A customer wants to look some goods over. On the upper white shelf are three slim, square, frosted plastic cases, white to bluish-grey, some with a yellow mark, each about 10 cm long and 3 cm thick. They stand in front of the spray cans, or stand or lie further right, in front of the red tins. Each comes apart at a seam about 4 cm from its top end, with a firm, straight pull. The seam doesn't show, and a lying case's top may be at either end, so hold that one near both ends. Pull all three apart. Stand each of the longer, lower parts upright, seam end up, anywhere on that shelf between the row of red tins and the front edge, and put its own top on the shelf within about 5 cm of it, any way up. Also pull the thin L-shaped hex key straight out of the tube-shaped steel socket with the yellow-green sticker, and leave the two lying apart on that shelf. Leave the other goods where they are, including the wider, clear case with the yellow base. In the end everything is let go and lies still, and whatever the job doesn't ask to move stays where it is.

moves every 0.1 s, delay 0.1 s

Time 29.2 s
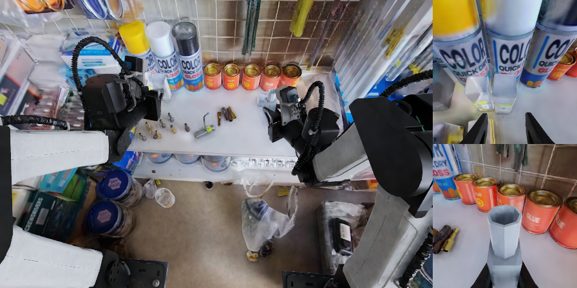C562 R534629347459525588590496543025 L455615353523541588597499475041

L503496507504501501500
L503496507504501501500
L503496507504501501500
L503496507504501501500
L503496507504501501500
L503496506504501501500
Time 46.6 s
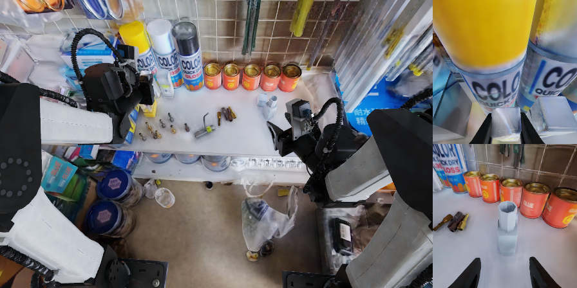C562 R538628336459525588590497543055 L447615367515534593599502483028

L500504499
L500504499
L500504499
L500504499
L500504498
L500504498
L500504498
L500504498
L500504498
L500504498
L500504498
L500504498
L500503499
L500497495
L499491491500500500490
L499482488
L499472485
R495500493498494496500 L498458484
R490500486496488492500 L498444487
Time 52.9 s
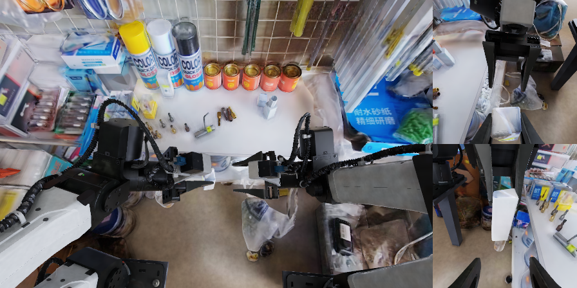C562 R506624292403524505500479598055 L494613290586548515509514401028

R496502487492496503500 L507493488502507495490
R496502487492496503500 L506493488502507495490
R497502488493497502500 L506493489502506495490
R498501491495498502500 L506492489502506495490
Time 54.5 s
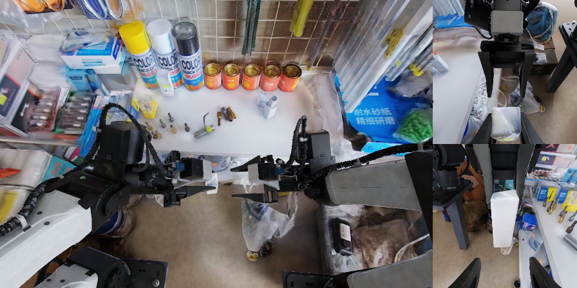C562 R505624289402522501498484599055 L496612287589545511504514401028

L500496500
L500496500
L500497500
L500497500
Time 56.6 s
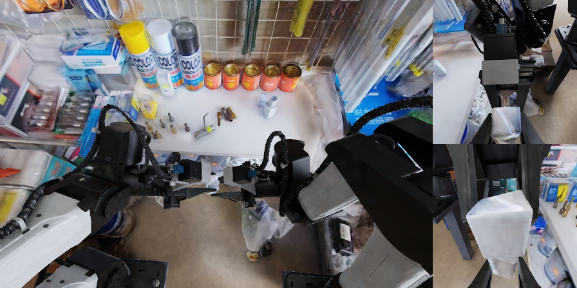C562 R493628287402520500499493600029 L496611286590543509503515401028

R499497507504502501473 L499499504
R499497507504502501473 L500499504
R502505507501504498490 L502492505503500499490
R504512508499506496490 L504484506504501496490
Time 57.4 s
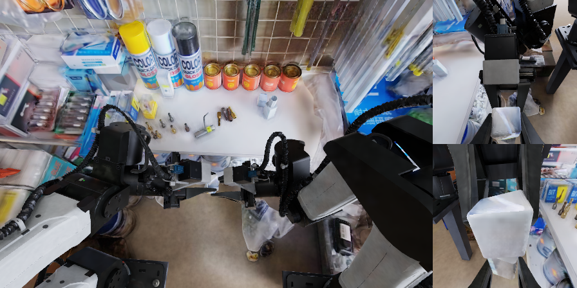C562 R493628287402520501499492600028 L496611286590543509503515401028

R514538505488513486490 L511456506511507487490
R515541504487514485490 L511453506512507486490
R516543504486514484490 L512451506513508485490
R516543504486514484490 L512450506513508485490
R517545504485515484490 L512448506513508484490
R518548504484516482490 L513445506514509483490
R519550503483516482490 L513442506515510482490
R520552503482517481490 L513440506516510481490
R520552503482517481490 L513440506516510481490
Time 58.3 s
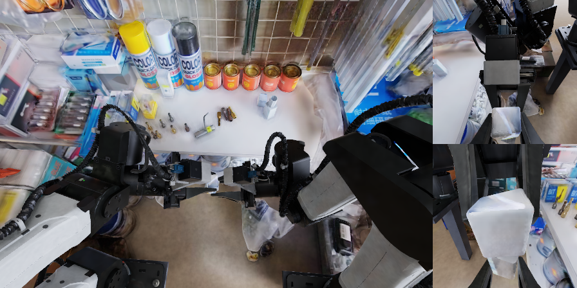C562 R493628287402520501499492600028 L496611286590543509503514401028

R520552503482517481490 L513440506516510482490
R517538503487512485490 L509453505512508487490
R509514511499507493490 L504479502502504494490
R506506511502505496490 L501492502498501497490
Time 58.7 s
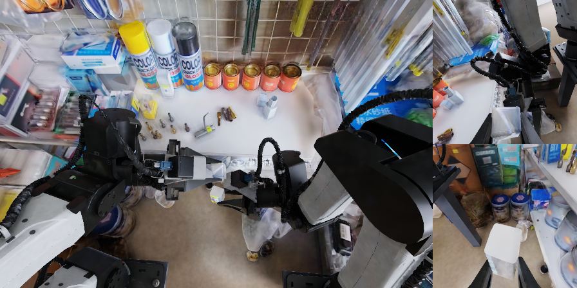C562 R497641284407536506511512599028 L500597287596527505497530405028

R505502512504504497490 L500494503
R504502511504504498490 L500496504
R504501511504503498490 L500497504496499500490
R504500510504503498490 L500498504496499500490
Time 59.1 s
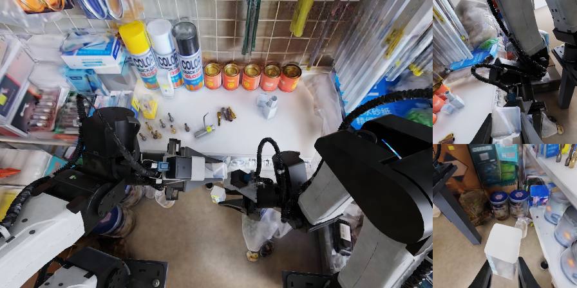C562 R498642285407537507512512599028 L500596287597525505496532405028

R504500510504503498490 L499498504496499500490
R504500510504503499490 L499498504496498500490
R503499511505503499490 L499498504496498500490
R503499511505503499490 L499498504496498500490
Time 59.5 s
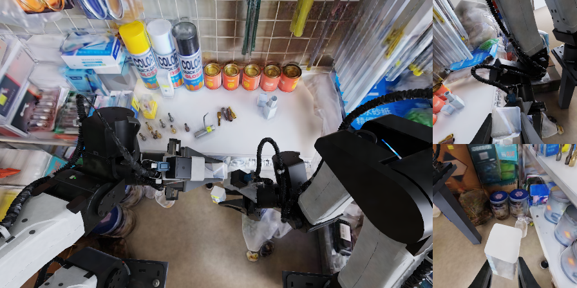C562 R498642284408538507512512598028 L500596286597525505496532405028

R503499511505503499490 L499498504496498500490
R503499510505503499490 L499498504496498500490
R503499510505502499490 L499498504496498500490
R503499510505502499490 L499498504496498500490
R503498509504502499490 L500498503
R502498509504502499490 L500499503
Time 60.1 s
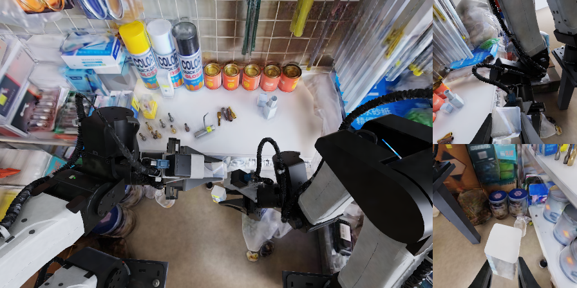C562 R498642285408538508513512598028 L500596287597525505498529404028

R502498509504502500490 L500499502
R502498508504502500490 L500499502
R502498508504501500490 L500499502
R502498508504501500490 L500499502
R502498508504501500490 L500499502
R502498508504501500490 L500499502
R502498508504501500490 L500499502
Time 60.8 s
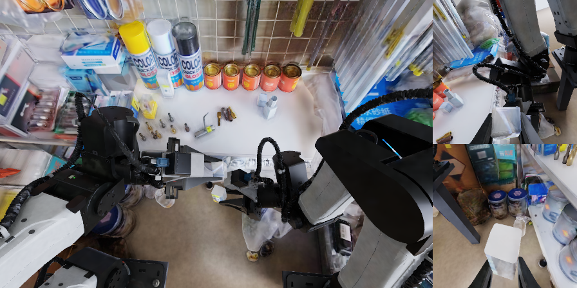C562 R498642285408538509514511598028 L500596287597525505498529404028

R501498507504501500490
R500498506503501500490
R499498504 L500502500
R499498504 L500502500
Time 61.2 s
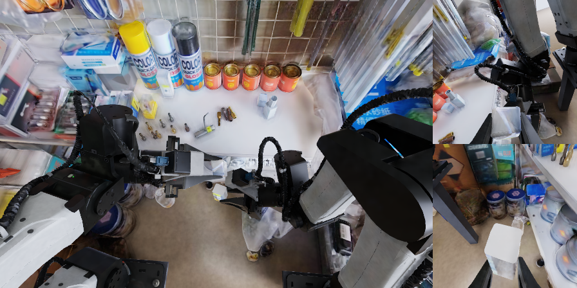C562 R499642286408538510514510598028 L500595287597525506498529404028

R507494510502504500490 L500503499
R514490515501507500490 L500503498
R522484525502510500490 L500503498
R525479529503512501490 L500503498
R524480528504511501490 L500503498
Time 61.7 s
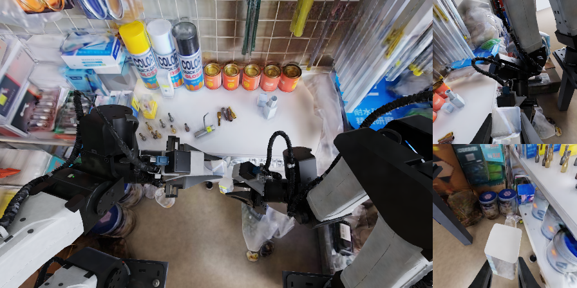C562 R505639293410538520525508596028 L500595287597525506498529404028

R524481528503511500490 L501508505499495500490
R524481528503510500490 L503513511498491500490
R523479529504510500490 L503517515497487501490
R524479530505511500490 L503521518496484501490
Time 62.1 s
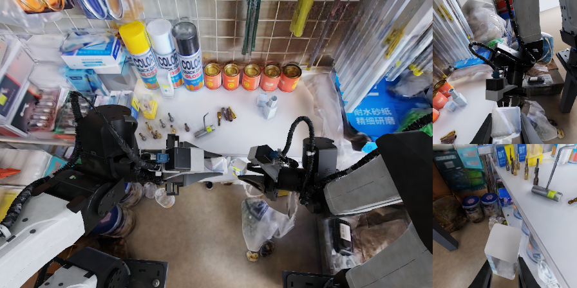C562 R514634303413536534538504593028 L500596290596524511504527404028

R525480530504511500490 L504519519496482500490
R525480530504512500490 L504517520497481499490
R525479531504512500490 L504518525497477499490
R524479531504513501490 L504518530497474498490
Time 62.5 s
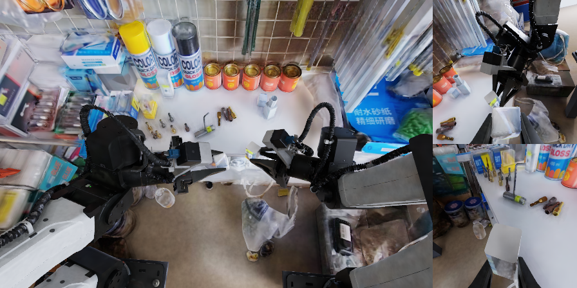C562 R522629311418535545548500588028 L501602294594526523518521404028

R517483523502509501490 L504520534497471498490
R509487515501506501490 L502519536497468497490
R503489509502503500490 L501516538499467497490
R501491506 L499513539500466496490
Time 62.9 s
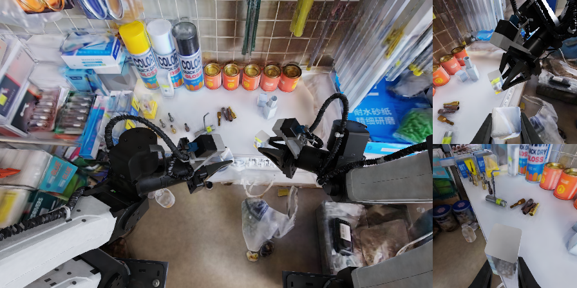C562 R526627316421534550553499585028 L504611302586530542540513409028

R501491506 L497513540500465497490
R501491505 L496513539500465497490
R501491505 L496512539501464497490
R501491505 L497508542502464497490
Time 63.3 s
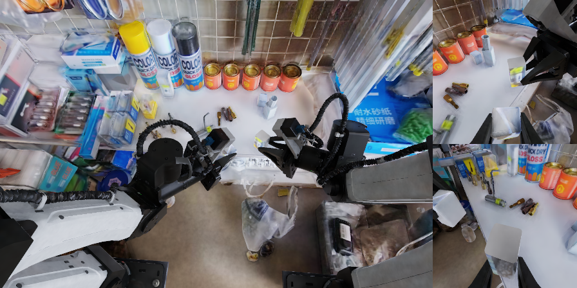C562 R526627316421534551554499584028 L506620309573536559560509420028

R501491505 L497504544504464496490
R501491505 L496504543504464496490
R501492505 L493511538502464498490
R500495504 L491518533500465500490
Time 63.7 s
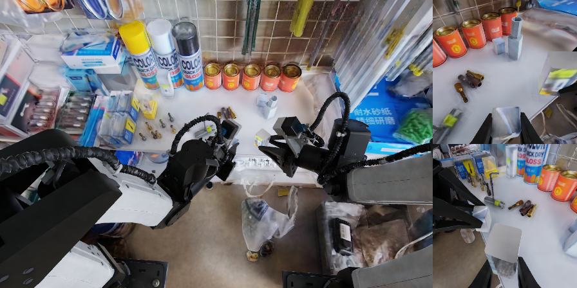C562 R526626316421534552554498584028 L508627319552539576580508441028

R500498503 L492515526502471498490
R500498502 L491514520503477497490
R500498502 L489513512503484498490
R500498502 L492507508505489497490
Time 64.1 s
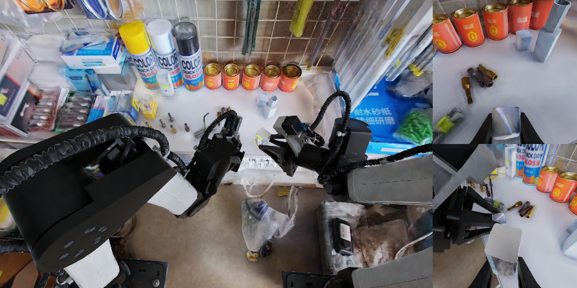C562 R526626316421533552555498584028 L508633327534540585592506460028

R500498502 L493511503504493499490
R500498502 L493515501502494501490
R500498502 L492514498501495503527
R500498502 L492515496499496504527
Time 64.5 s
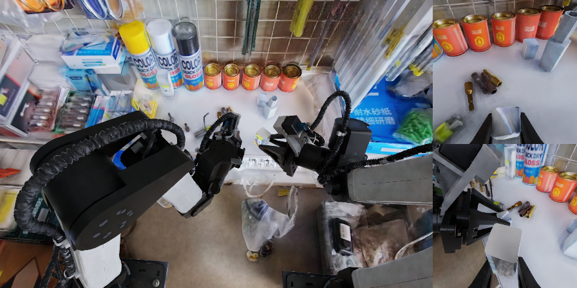C562 R526626317421534552555498584028 L508633330532534588594503465029

R500498501 L491514495498497505523
L492509496499497504500
L493507496500497503500
L493507496500497503500
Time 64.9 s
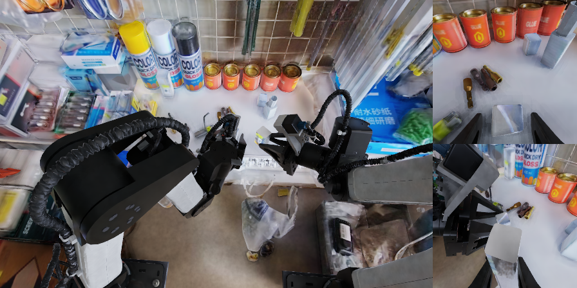C562 R526625317422533552555498584028 L508635330531535588594504465053

L493507496500497503500
L489497485500497503500
L486487474500497502500
L486486475
R492502508 L481471481502497499500
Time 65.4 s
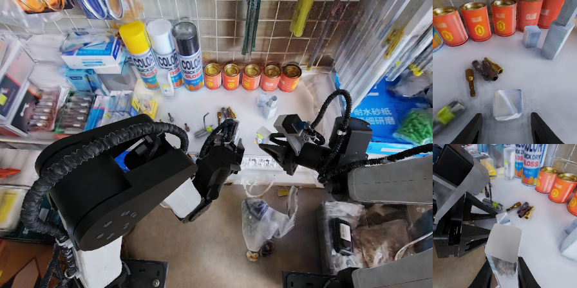C562 R526625317422533552555498584028 L506636325531538587593505465053

R485503516 L474467486503495498500
R481504522 L467469484502495500500
R482513519 L463471492501495500500
R487520515 L458475502500494501500
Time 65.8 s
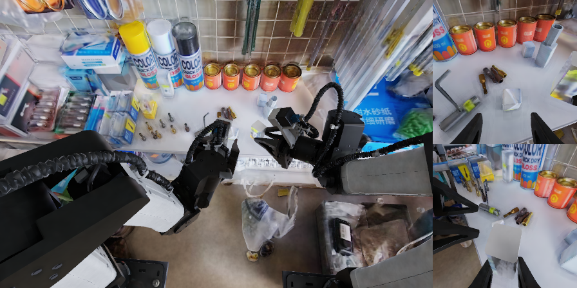C562 R523625322421533552555498584028 L502625321532534589594502465053

R491524512 L454479508499494502500
R493518510 L467489503499497503500
R494509507 L470494503498500504500
R496503505503500500490 L469497505497501505500
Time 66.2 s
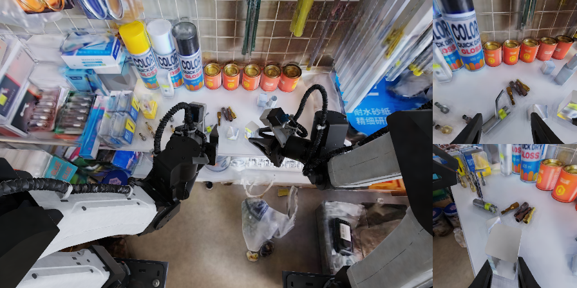C562 R520631324422535552556500583028 L490616325525530592597499474053

R496502503 L461492511498499505500
R496504501 L473492506499501504500
R496505501 L478495508499502504500
R496505500 L478496514499503504500
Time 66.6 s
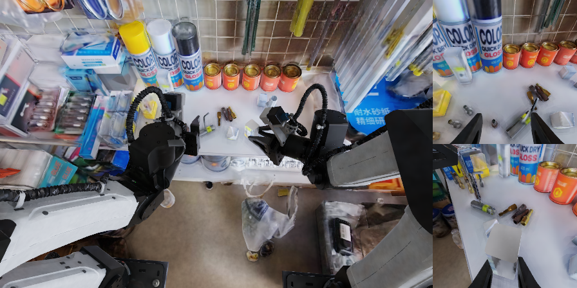C562 R520630325422534553556499583028 L478613329521533592597499478053

R496505500 L470492522501501504500
R496505500 L480488519503502503500
R496505500 L485488521503503502500
R496505500 L484493524502503503500
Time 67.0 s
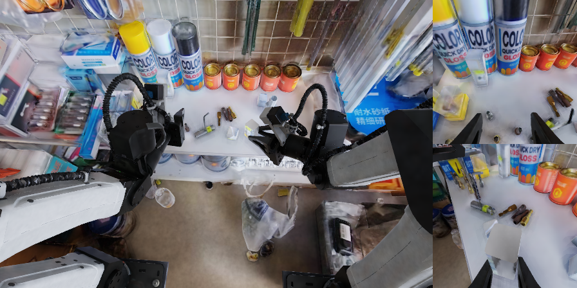C562 R520630325422534553556499583028 L469612335519534592598499480053

R496505500 L476495531501501503500
R496505500 L483496523501502503500
R496505500 L487497523502503503500
R497505500 L490498523502503503500
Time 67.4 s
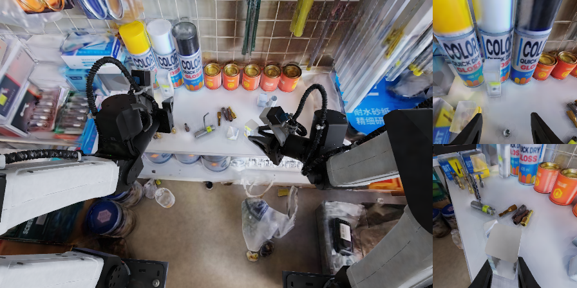C562 R520630325422534553556499583028 L462611344517534593599499483053

R499503500 L487498526502502503500
L488494524503501502500
L491492519503502502500
L497495516503502503500
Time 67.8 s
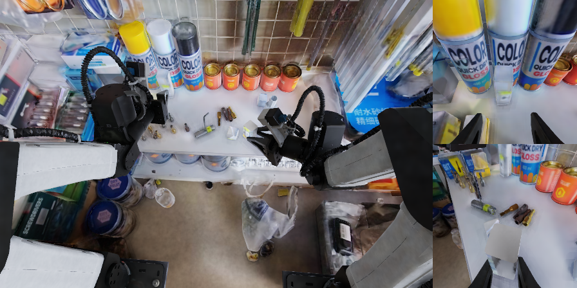C562 R519631325422534553556498583028 L457612351516534593599498484053

L500498514502502503500
L502501513502502503500
L502499512502502503500
L502497512503502503500
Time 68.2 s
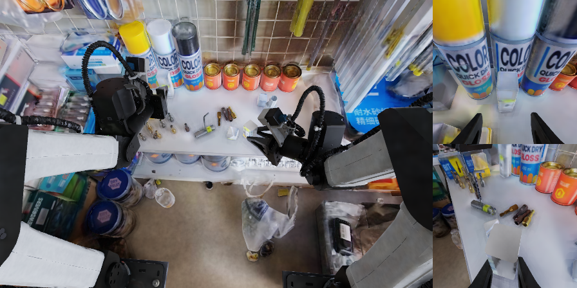C562 R519631325422534553556498583028 L457614354516535592599498484053

L502495512504502503500
L502496512504502503500
L502495509504502503500
L502492507504502503500
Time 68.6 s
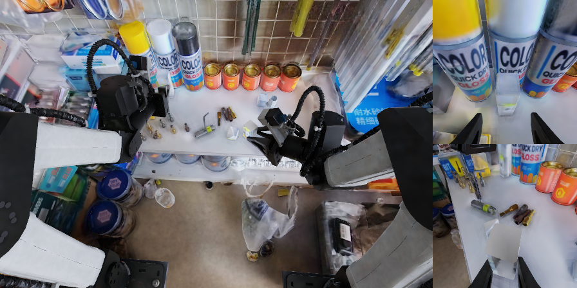C562 R519631325422534553556498583028 L457616357516537592599498484053

L501490506505502502500
L501490505505502502500
L501491505505502503500
L501491505505501503500
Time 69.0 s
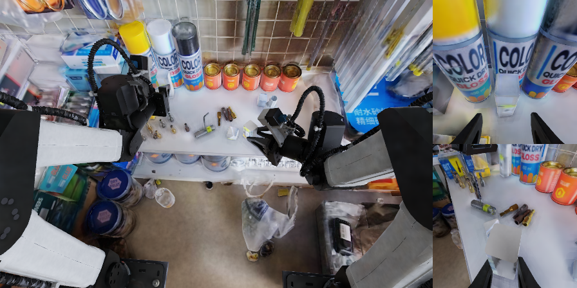C562 R519631325422534553556498583028 L458615357516536592599498483053

L500491505505501503500
L500491505505501503500
L500491505505501503500
L500491505505501503500
L500491505505501503500
L500491504504501502500
L500492504503501501500
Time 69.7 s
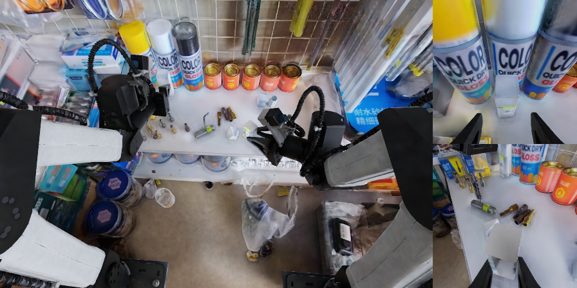C562 R519631325422534553556498583028 L458615357516535592598500482053

L500494502
L500496501
L500497501
L500497501
